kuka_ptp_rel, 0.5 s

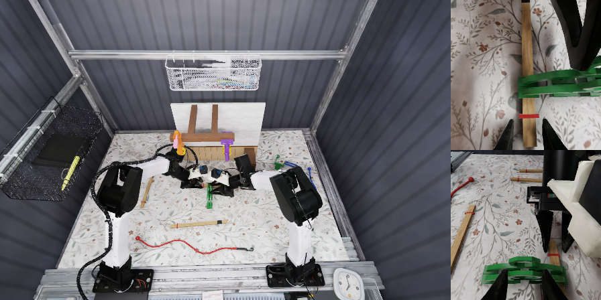R joints 24 112 59 1 -53 -46, 332 -7 70, 1 88 -47, 100 -1 1, 34. L joints -20 124 82 -32 39 66, 385 52 24, -1 -65 -76, -100 3 -1, 26. Camera -131 -53 891, 64 -2 -77, -2 -100 0

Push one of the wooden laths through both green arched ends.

R: GRIP(0.0)
L: PTP_REL {A1 3.12, A2 -3.67, A3 0.88, A4 -6.92, A5 0.68, A6 3.73}
L: GRIP(26.0)
